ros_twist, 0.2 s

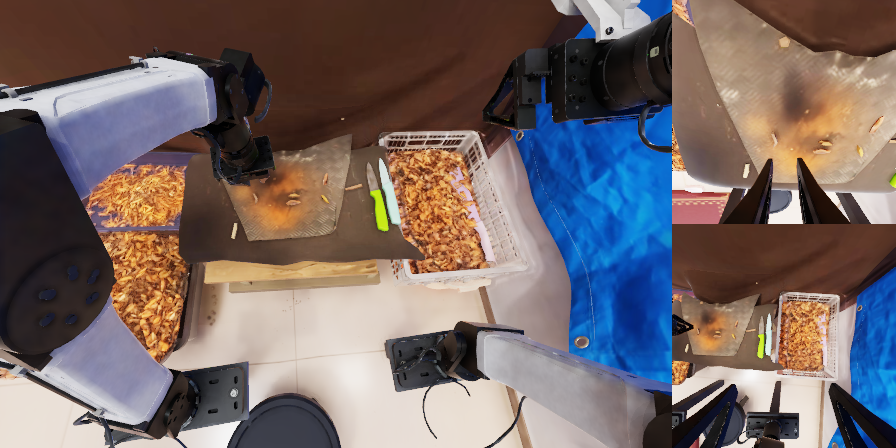R 274 -269 331, 49 2 -87, 3 -100 -1, 95. L 375 96 76, 11 -4 -99, 11 -99 6, 27. Camera 60 8 549, 39 -12 -91, -14 -99 7

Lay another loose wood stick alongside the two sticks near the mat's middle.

right_twist: {linear: {x: 0.000, y: 0.000, z: 0.000}, angular: {x: 0.00, y: 0.00, z: 0.00}}
right_gripper: {position: 0.095}
left_twist: {linear: {x: -0.021, y: 0.010, z: -0.160}, angular: {x: 0.15, y: 0.41, z: 0.07}}
left_gripper: {position: 0.028}
